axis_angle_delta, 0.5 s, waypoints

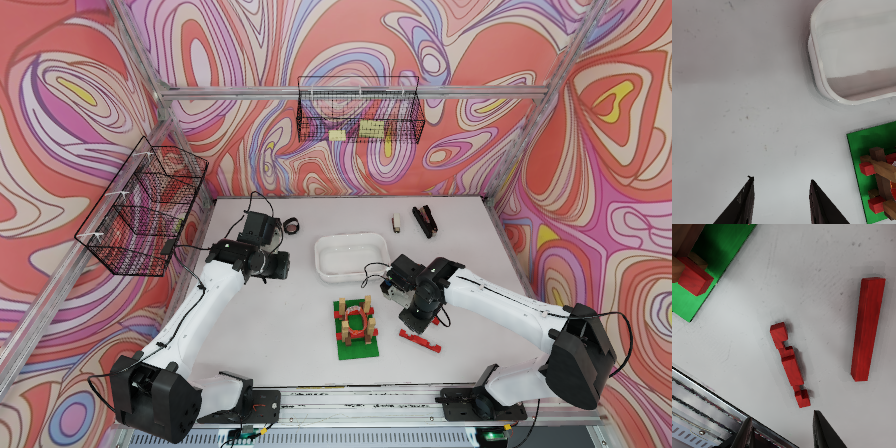R 177 -149 112, 0 -2 -100, 72 -70 2, 34. L 295 212 204, 44 -17 -88, -15 -98 12, 33. Camera -121 64 885, 64 0 -77, -1 -100 0

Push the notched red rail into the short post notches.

right position: -1.7 -3.1 -6.8; rotation: 0.06 0.05 1.00 18.3; gripper: 3.4
left position: 0.0 0.0 0.0; gripper: 3.4
